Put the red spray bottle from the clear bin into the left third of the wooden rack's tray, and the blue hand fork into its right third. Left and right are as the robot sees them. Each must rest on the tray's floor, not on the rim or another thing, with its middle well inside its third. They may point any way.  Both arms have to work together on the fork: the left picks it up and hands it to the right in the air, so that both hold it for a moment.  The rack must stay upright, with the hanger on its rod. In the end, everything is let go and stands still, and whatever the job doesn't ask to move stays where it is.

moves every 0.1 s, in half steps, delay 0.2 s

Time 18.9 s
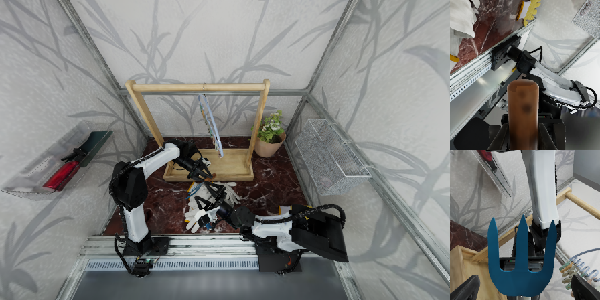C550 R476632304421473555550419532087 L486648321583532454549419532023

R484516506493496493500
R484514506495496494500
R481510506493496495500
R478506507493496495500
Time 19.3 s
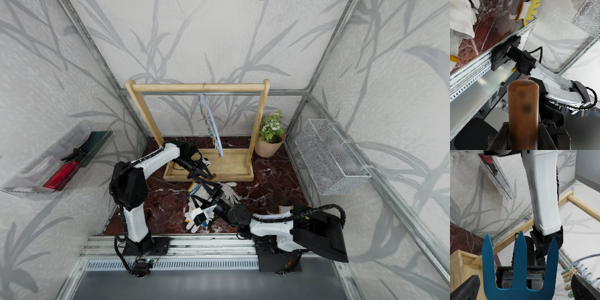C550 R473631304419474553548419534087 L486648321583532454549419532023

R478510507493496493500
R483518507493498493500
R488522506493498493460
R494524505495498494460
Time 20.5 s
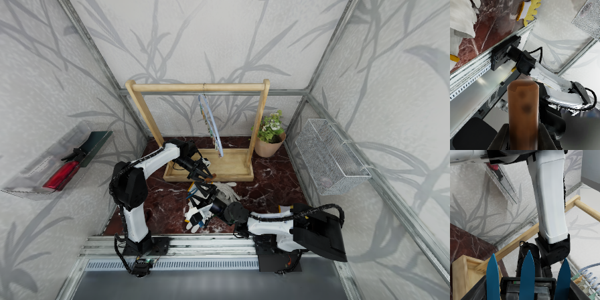C550 R469630304417476550545419537064 L486648321583532454549419533023

R500510507
R501510506
R501510506
R501510506
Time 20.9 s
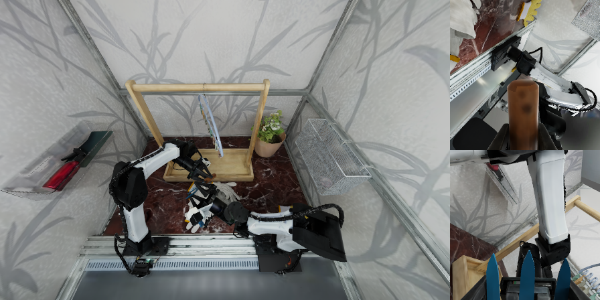C550 R469630304416476550545419537064 L486648322583532454549419533023

R501508506
R501508506
R501508506
R501508506
R501508506
R501508506
R501508506 L501500498503502500540
R502508504 L501500498503502500540
R502504501 L502498501500500500533
R498476479508494506490 L499496504496496499500
R497464473513490509490 L499494509493494500500
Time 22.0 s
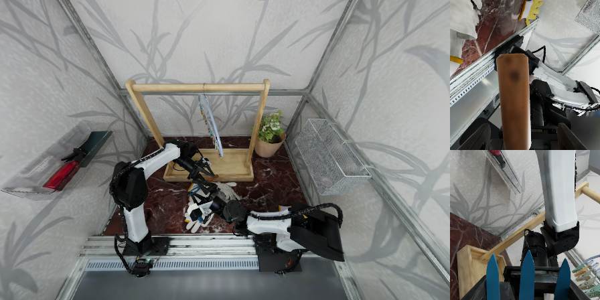C550 R469635308418484555543419540064 L486649321582534453550418528061

R497464476513492509490 L500494507493496500500
R499464477512492511490 L501494506494496501500
R500466483510494510490 L482486515504490505500
R502474490507496507490 L463480525515486510500
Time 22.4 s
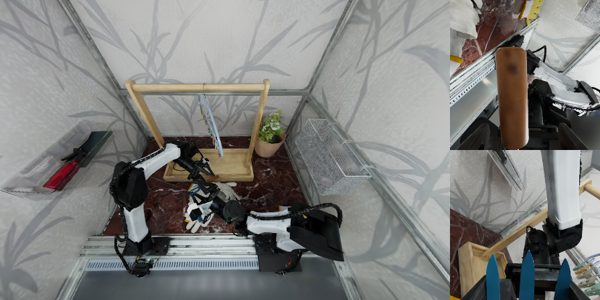C550 R469635307418484555543419539064 L486649320581534453550419529062

R526494511500502500490 L444468527527484514500
R550514530491506491490 L435462520532482517500
R557528537488508486490 L443470511529486518500
R561546548482510480490 L448480508528488520500
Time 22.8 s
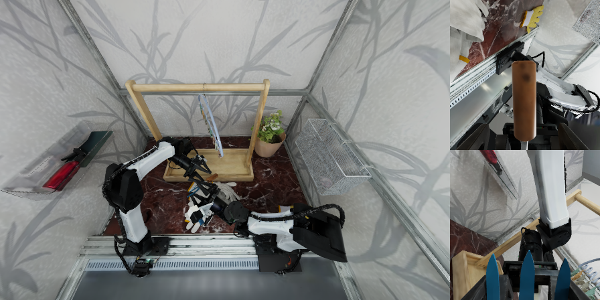C550 R471631306418478553546419537064 L481645324583539460552419528062

R556564549476510476490 L450488509525488520500
R559580551472510470490 L447490509524488522500
R544572541474506474490 L455492508520490517500
R546576539474506474490 L457490506522490518500
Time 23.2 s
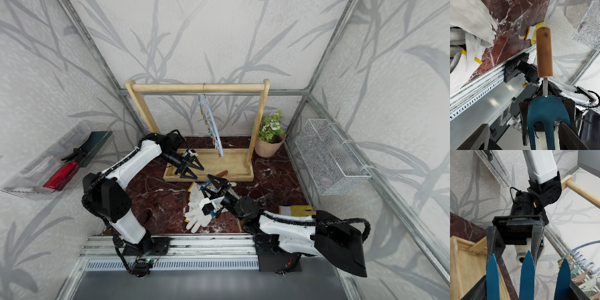C550 R484631314422483560545419537064 L472639325582551474556420521062

R548582539472506473490 L453488504521490519500
R560586547470510469490 L448482505524488522500
R548574536474508474490 L455486505520490517500
R545576534471508475490 L455482505522490518500
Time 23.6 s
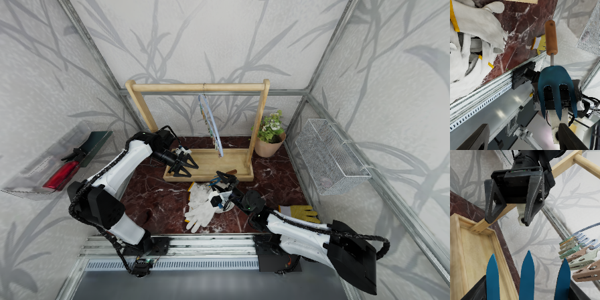C550 R491636320424492564541418540064 L466637326580558482560422517062

R548584536470510474490 L453482508523490519500
R560588547466514471490 L446476511527488521500
R548574536473510476490 L456478511525492517500
R545574534471510475490 L453476508526492518500
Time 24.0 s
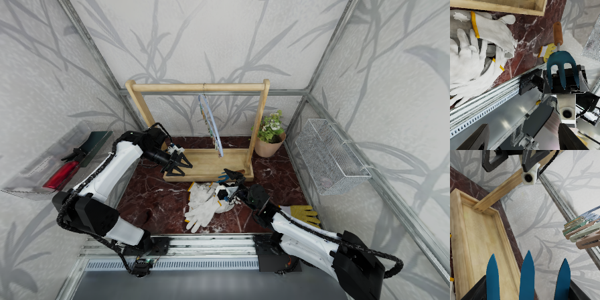C550 R501643327429507570536418544064 L459634326575566492566426514062

R544570538471512475490 L447478509528492522500
R553568547470516474490 L441474510530490524500
R551568556468518473490 L434468510535488527500
R549570556465520470490 L427466510536488528500
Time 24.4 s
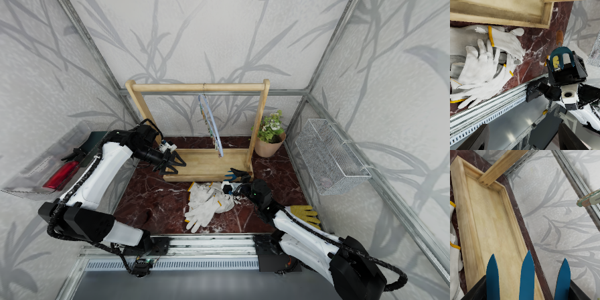C550 R508651332434520573531419550064 L453631326571571501570430512062

R538564546467516474490 L437472510533490526500
R537566548465520473490 L429472511535490530500
R540568555461524472490 L421470511537488534500
R537566565455530471490 L408464513540486538500
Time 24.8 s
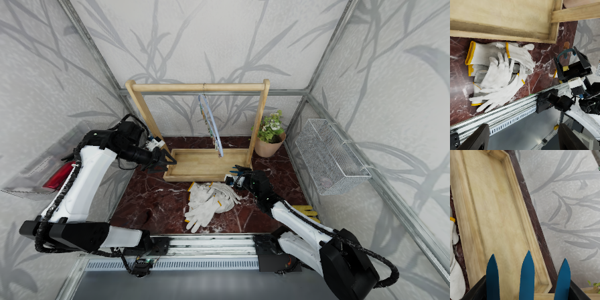C550 R515658341444536575527423557064 L443625326562577515577436509062

R538562568450534470490 L403458513543484540500
R532550545462526478490 L429470511531492532500
R530550538458528480490 L428474508530492533500
R529554535452530481490 L421472511530490533500
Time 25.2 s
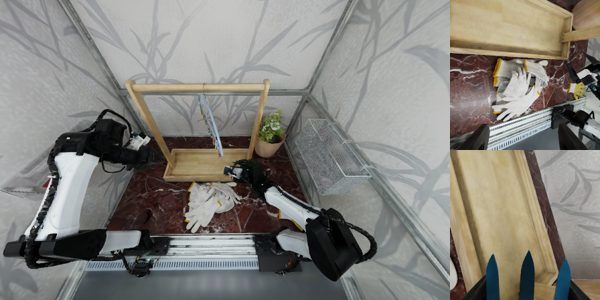C550 R517664353459555573525430567064 L430620326547581535585448506062

R523548533457528484490 L430476512528492530500
R521542529456528486490 L425466509530492533500
R522546525452530485490 L419464507532492537500
R518542523456526486490 L425468509529492532500
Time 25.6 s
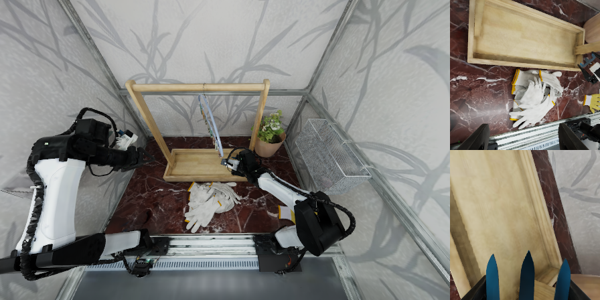C550 R516666359467565568527438573064 L422617326537582543589456507062

R518540520456526489490 L421466505529492535500
R519542511453526487490 L415462506530492538500
R516540512455526488490 L415462509528492537500
R518540510456526489490 L412458507530492538500
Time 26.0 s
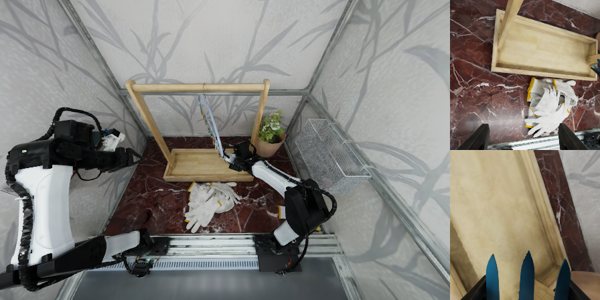C550 R515667366474575561532448579064 L411614325525582552593466509062

R519544501456524489490 L410458503528494540500
R518544503456524489490 L404456501526492540500
R516542502456524489490 L403454495524494542500
R517542500458524490490 L401454494522496542500
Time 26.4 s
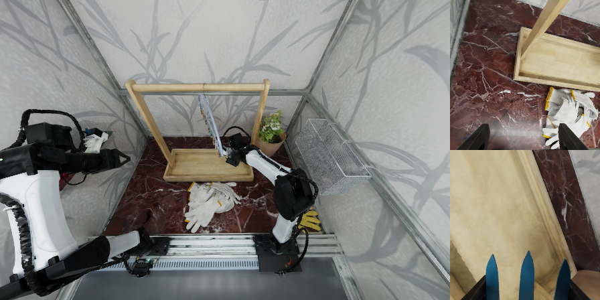C550 R512667372479583552538457582064 L399611323511579560596476514062

R517542497457522492490 L401458491518496540500
R519546494457522492490 L406458490515500538500
R519548494457522492490 L409458490512502535500
R518548488457520492490 L409462487510504534500
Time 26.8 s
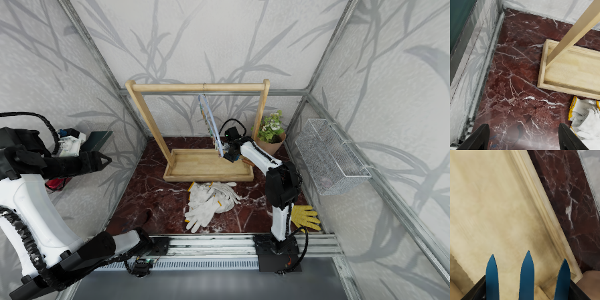C550 R510668378483588544545467583064 L382606318492575565597491522062

R515552486457520492490 L412468482505504531500
R513554485456518493490 L415470479504504530500
R515554482457518492490 L425472481503506527500
R515564482456518493490 L431474483501506523500
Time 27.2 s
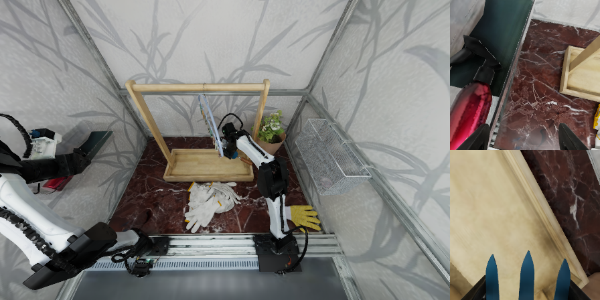C550 R508670381485592537549474583064 L369602314482573566597501526062

R517574480453520494490 L437476482501506523500
R518590478453520494490 L456480493502506518500
R521598473454520492490 L476488500502506514500
R524596466457516492490 L487490508502508511500
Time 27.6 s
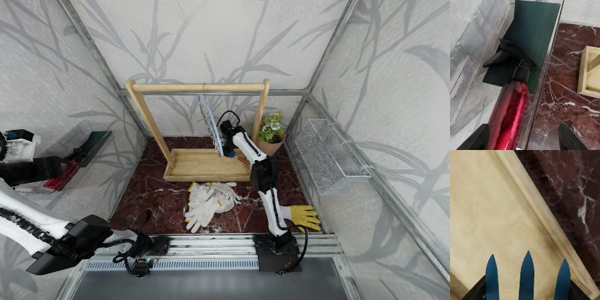C550 R505674386485594529554483582064 L359599309475571565596509528063

R524582466461514492490 L489488509503506510500
R524568466467512494490 L489488509503506510500
R526558467472512495490 L486490510504504508500
R527554465473510493490 L487492508503504507500
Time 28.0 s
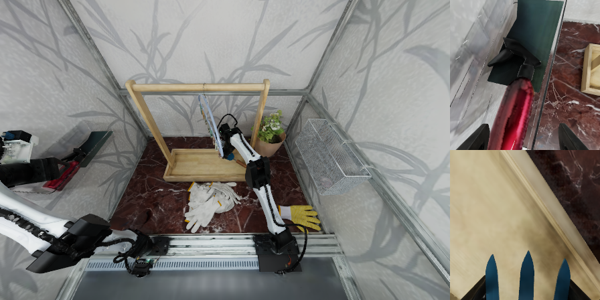C550 R504684386486597520558491581064 L358599308474571565596511526063

R526558467474508492490 L488492506503502507500
R526560470476508493490 L489494505
R526564470476508493490 L494494501
R526566470476508493490
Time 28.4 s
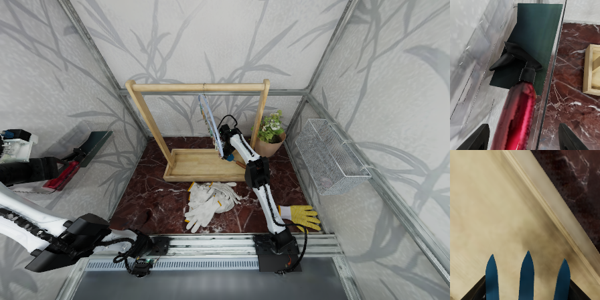C550 R504686386486597518559494580064 L357599309474570566596512524063

R527556472479508492490
R526548474479508492490
R527544472479508492490
R525542471479508492490
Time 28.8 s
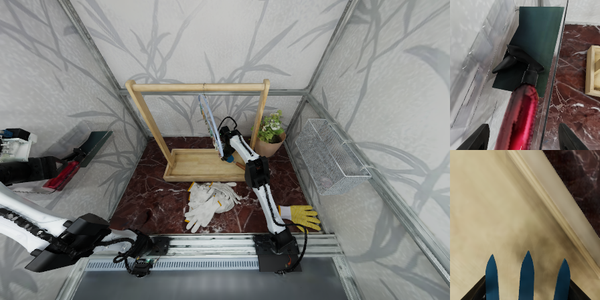C550 R504689386486598517560495580064 L357598310473570567596514524063

R525540471479506492490
R527540472479506492490
R525534471481506492490
R520520475485504494490
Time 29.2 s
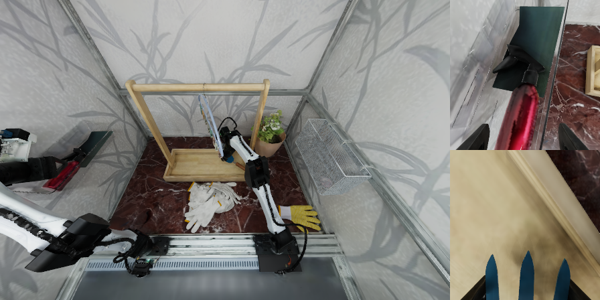C550 R504691386487598515560496580064 L356598310473570567596514524063

R511504481491502496490
R505502486494500498490
R501500491
hold
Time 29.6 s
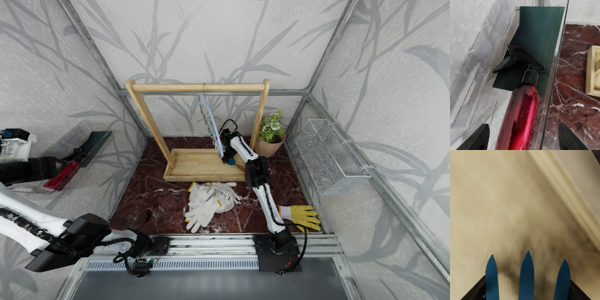C550 R507695383489599509562500578064 L356598310473570567596514524063

hold
hold
hold
R499496502
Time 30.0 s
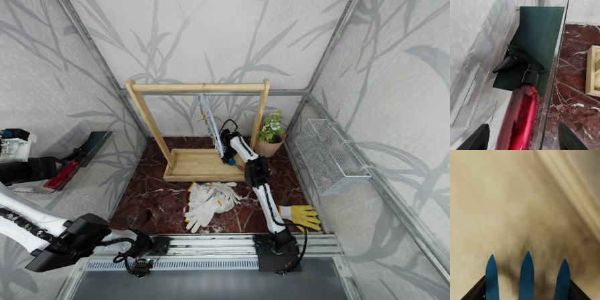C550 R507695382490599508562500578064 L356598310473570567596514524063

R498494503
R498494503
R498494503
R498494503503500500525 L494508498497510508500
R498494503503500500525 L486514495491522516500
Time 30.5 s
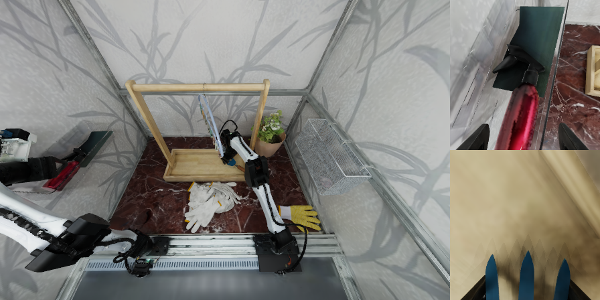C550 R507696382490599508562500578064 L356598310473570567596514524063

R498494503503500500522 L480522493488532521500
R498494503 L476528496486538524500
R500464503507500505500 L473540500479540522500
R502434501509500509500 L473550503476540520500
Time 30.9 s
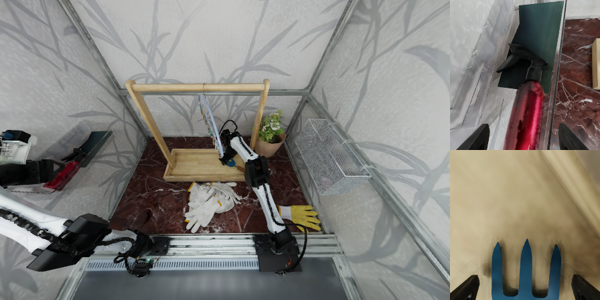C550 R507696382490599508562500578088 L354598307472569567596524515063

R503436500509500509500 L481542506481532513500
R501418491511500512500 L483546507479520505500
R504414481511502515500 L484550508474512502500
R505432482510502514500 L485550507475506497500
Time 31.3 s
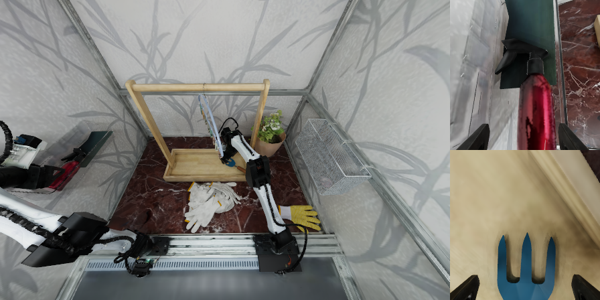C550 R507690382488599510562500578088 L352602308476572565594533499063

R501432474514506515500 L484552506473502496500
R498440464516510516500 L482552502475500497500
R498446454514512515500 L482550502476498496500
R490454476514510515500 L483542500481498496500
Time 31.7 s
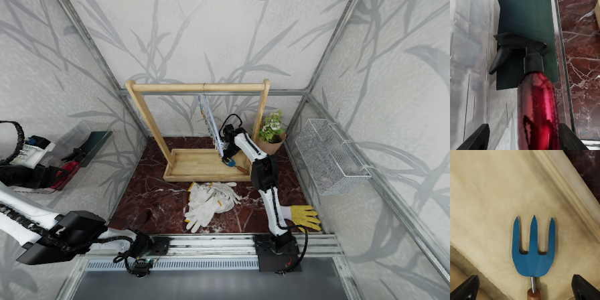C550 R509679375483598513564501577088 L351607309477577559594534492063

R486458485517508514500 L482538502482498497493
R483470483512506514500 L483536500484498498493
R487478474508506510500 L483536503487498498495
R485472480510504510500 L482534502487498498500
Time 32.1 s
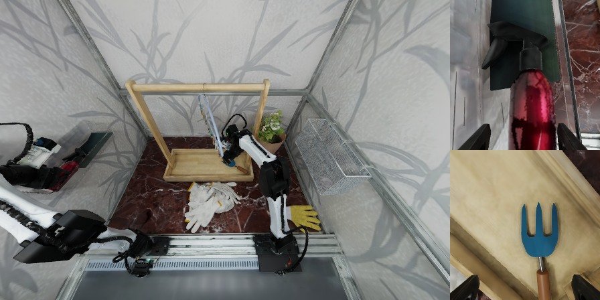C550 R510673369480596519568500574088 L351610309478581555594533490057

R486472485510504510500 L480528503488498499500
R488476486509504509500 L480524503489498502500
R490480490507504507500 L480524503490498500500
R491482489507502507500 L482526505490498500500
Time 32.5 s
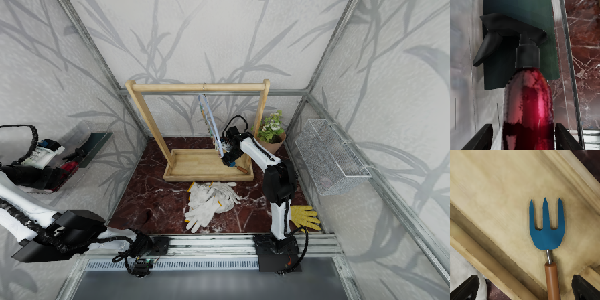C550 R510670366478595521569500572088 L350612309478582552594532489056

R490484486507502507500 L482526505491498499500
R489484488507502507500 L484524506491498499500
R489484495505502506500 L485522504493498500500
R488488499507500505500 L485522504493498500500
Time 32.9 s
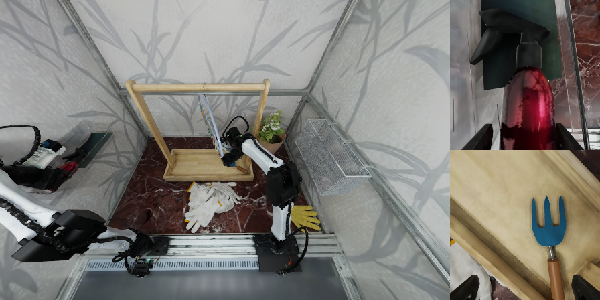C550 R510669363477595523570500571088 L350613309477583551594533489056

R490492500505500503500 L487520505494498498500
R492492501505500503500 L488516504494498498500
R492492501505500503500 L490516503494498498500
R492492501505500503500 L490514503
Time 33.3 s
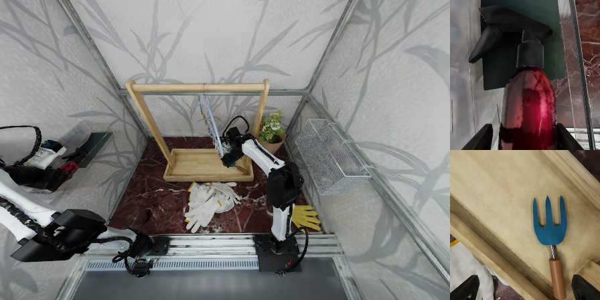C550 R509668363477594524571500571088 L349614309477583550594533489056

R492494501 L492512501
R494494501 L494508501
L497504500
hold
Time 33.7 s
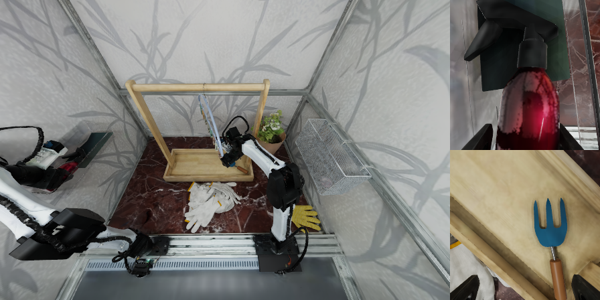C550 R508667363475594526571499571088 L348615309477585548594532489056

hold
hold
L502500501500502500460
L502500501500502500460
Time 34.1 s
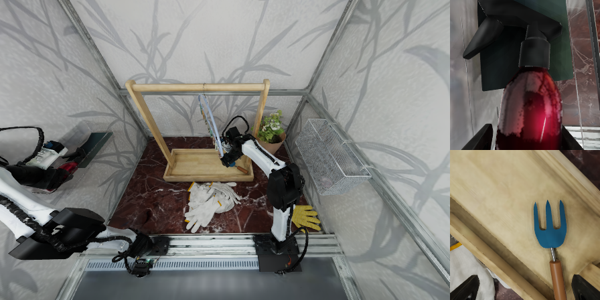C550 R508667363475593526571499571088 L348616309477585548594532489056

L497498500502500501460
L493496500502498501460
L493496500502498501460
L493496500502498501460
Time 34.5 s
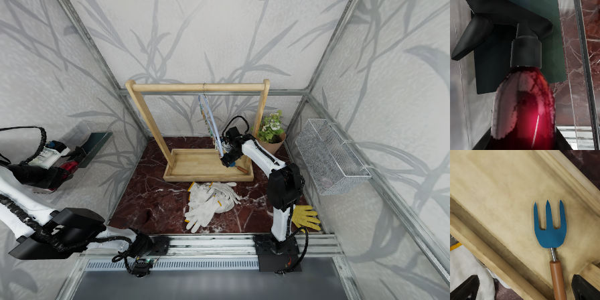C550 R508667363475593526571499571088 L349616310479585548594531487043

L500470500513502506490
L506444502523506509490
L528402510537506514490
L549370517547506516490
L577390520540502513490
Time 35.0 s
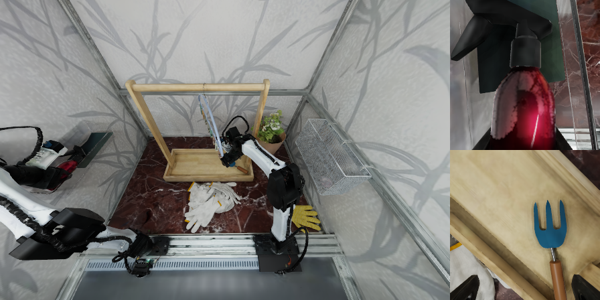C550 R508667363475593526571499571088 L349612310478582553594532489043

L603422514530500506490
L618452510520498499490
L616482506512494494490
L600506500506488492490
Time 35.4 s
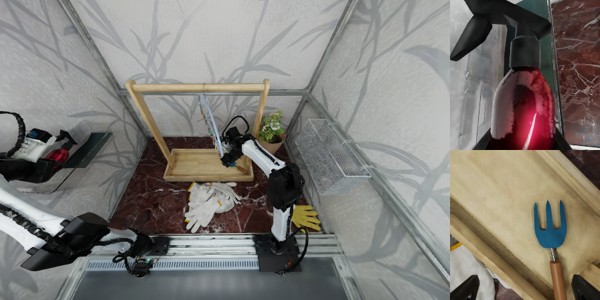C550 R508667363475593526571499571088 L360597312472570566591541495043

L587520495502484490490
L579524492500482490490
L576522492500480490490
L550516491500480493490
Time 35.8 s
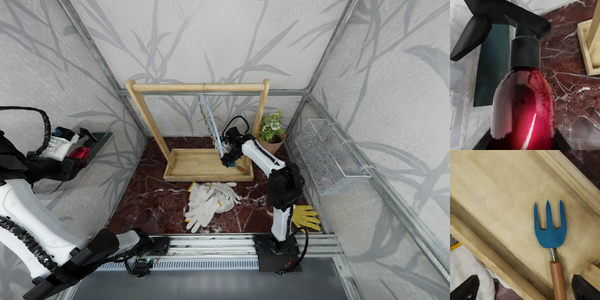C550 R508667363475593526571499571088 L375600314474570566593538496042

L546518491500478493490
L543520491500476493490
L561528497499480492490
L561528494500476490490
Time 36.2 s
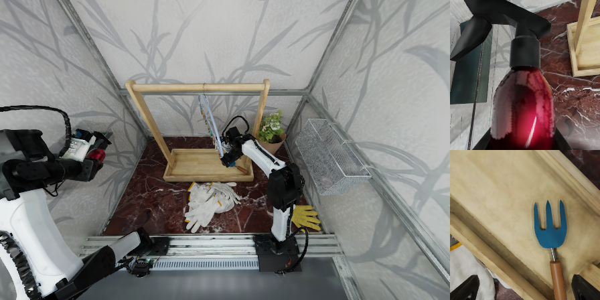C550 R508667363475593526571499571088 L386603314475573564594534499042

L556530493498472489490
L552532492498468489490
L552538492495468487490
L552544495493466485490
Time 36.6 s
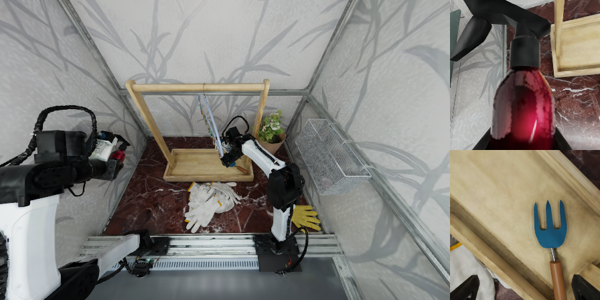C550 R508667363475593526571499571088 L401609317479575562596528499042

L529534494495470489490
L528534495495472489490
L533536499495472487490
L542538500494478488490
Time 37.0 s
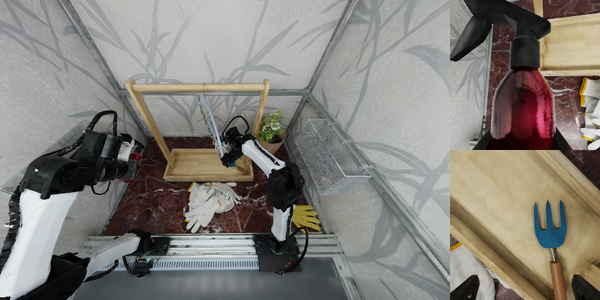C550 R508667363475593526571499571088 L412615319480579558598520506042

L549546507490478486490
L548546512493478485490
L552546517494478484490
L540534513498482486490
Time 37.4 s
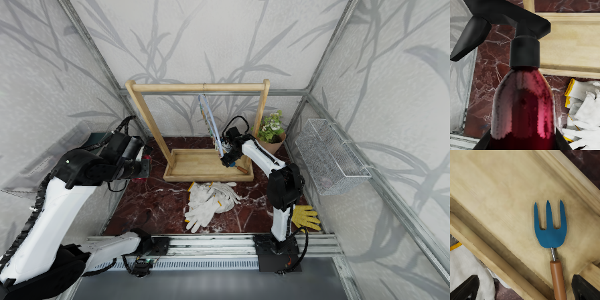C550 R508667363475593526571499571088 L421621321483583553598512514042

L541536519496482485490
L545540522497484480490
L556550528493484478490
L548542519493488483490
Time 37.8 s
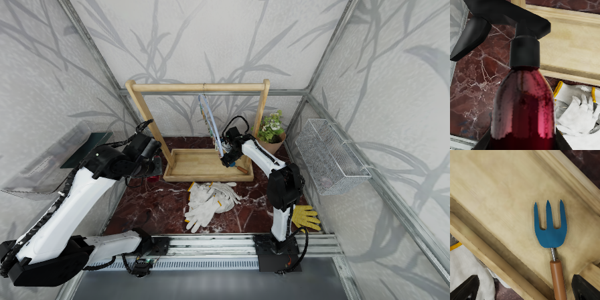C550 R508667363475593526571499571088 L428628325485586549597505523042

L547542523494488481490
L548544526494488481490
L550554533492488480490
L543544526494490484490
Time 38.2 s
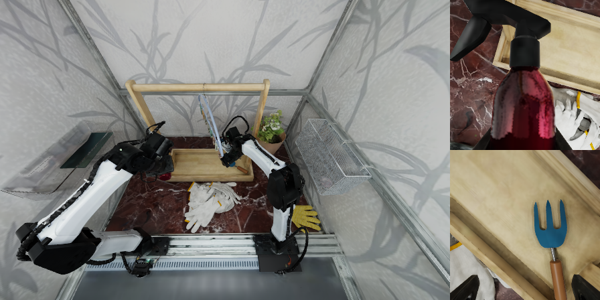C550 R508667363475593526571499571088 L436636331490589545595496530042

L538546529494490484490
L537546534496490485490
L539556542493488485490
L531548532494492488490
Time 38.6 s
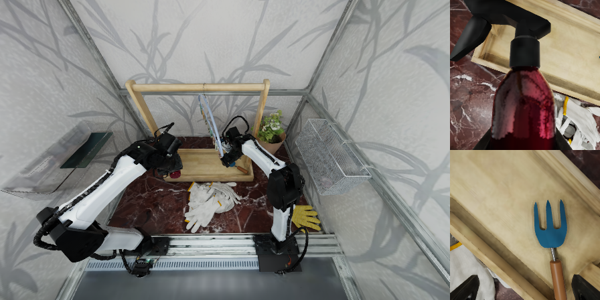C550 R508667363475593526571499571088 L443644338496591542592487536042

L524548536494490491490
L518548540496488492490
L520558548496488495490
L515548538495490497490
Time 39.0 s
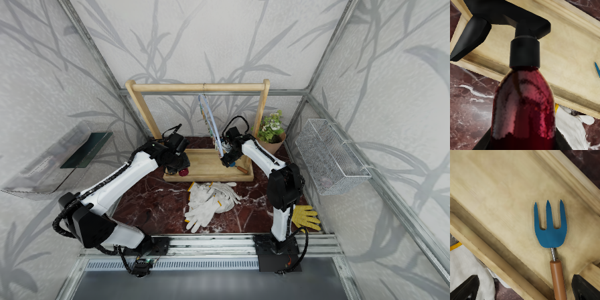C550 R508667363475593526571499571088 L448652344499592539590484541042

L510548539497490500490
L503548541498490503490
L502556550498488506490
L500542542500490507490
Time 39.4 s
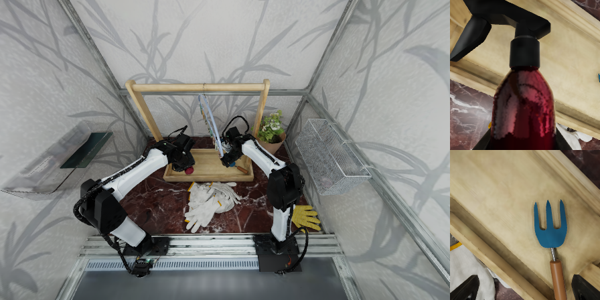C550 R508667363475593526571499571088 L451662351498593537587483547042

L495538545504490512490
L487536550507490517490
L482546556507490525490
L479540544506492523490
